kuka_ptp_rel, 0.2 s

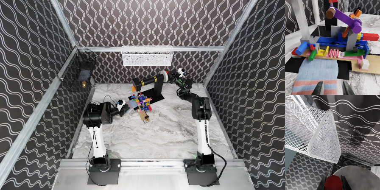R joints 4 145 106 67 -41 100, 633 -147 259, 62 71 35, 34 16 -93, 19. L joints 4 124 44 56 58 21, 427 192 53, 54 -81 -21, -83 -55 -1, 28. Camera -125 62 900, 63 0 -78, 0 -100 0

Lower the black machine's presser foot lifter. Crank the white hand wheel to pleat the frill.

R: PTP_REL {A1 0.03, A2 -0.05, A3 -0.06, A4 0.02, A5 0.03, A6 -0.01}
R: GRIP(5.9)
L: GRIP(27.6)
